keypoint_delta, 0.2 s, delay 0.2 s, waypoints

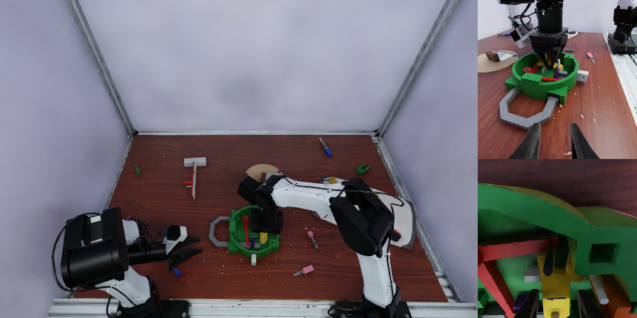R 71 831 399, -1 100 -1, 100 1 -9, 36. L -141 781 331, 94 24 24, 25 -1 -97, 32. Camera 862, -1 75 66, 100 2 0

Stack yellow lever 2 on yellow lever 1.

R501473498495500500504501499 L500500500498500506500500497
